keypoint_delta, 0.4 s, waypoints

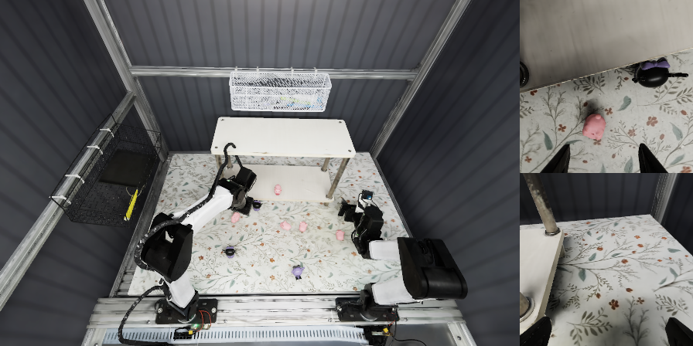R 405 789 493, 14 31 94, 99 0 -15, 94. L -71 782 467, 3 94 35, 95 8 -29, 56. Camera 885, 1 77 64, 100 -1 0

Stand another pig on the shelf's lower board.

R500500500 L486525516493509445512514469
